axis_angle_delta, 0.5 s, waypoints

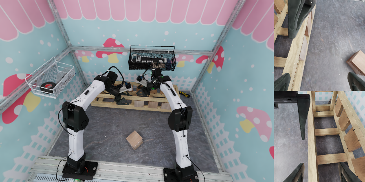R 474 -18 236, 13 81 -57, 99 -11 6, 57. L 394 55 222, 1 -74 -67, -99 -10 9, 93. Camera -105 -41 824, 70 4 -72, 7 -100 1

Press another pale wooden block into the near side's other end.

right position: -1.5 -0.3 -2.0; rotation: -0.04 0.65 0.76 8.0
left position: -5.5 -1.7 -1.4; rotation: 0.74 0.18 0.65 18.7; gripper: 9.4
